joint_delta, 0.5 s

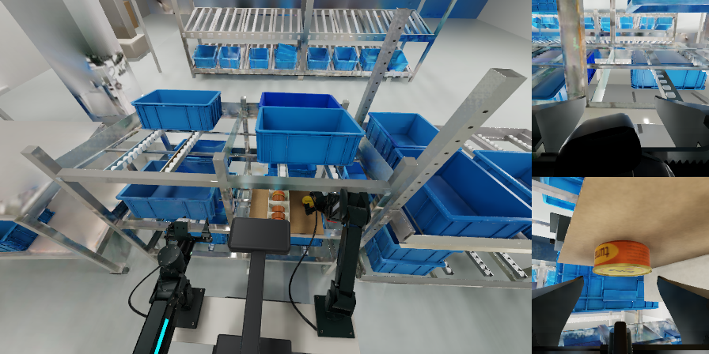R joints -9 142 68 28 -27 -26, 519 -257 6, 69 36 -62, -47 88 -1, 83. L joints 0 3 0 -3 1 -1, 245 255 259, 100 -3 -9, 3 100 -1, 84. Camera -113 -30 951, 65 3 -76, 5 -100 0

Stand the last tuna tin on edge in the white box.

R494504505484488481501
